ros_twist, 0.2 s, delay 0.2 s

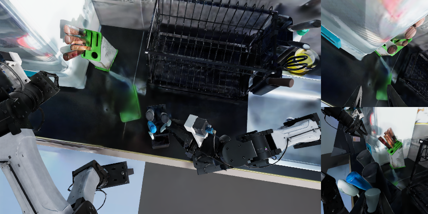R 102 -51 262, 63 77 -12, 76 -64 -11, 21. L 290 272 283, 67 -12 -73, 24 -90 37, 40. Camera -2 4 837, 27 -6 -96, -18 -98 1

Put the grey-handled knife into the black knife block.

right_twist: {linear: {x: 0.000, y: 0.000, z: 0.000}, angular: {x: 0.00, y: 0.00, z: 0.00}}
right_gripper: {position: 0.000}
left_twist: {linear: {x: 0.000, y: 0.000, z: 0.000}, angular: {x: 0.00, y: 0.00, z: 0.00}}
left_gripper: {position: 0.040}
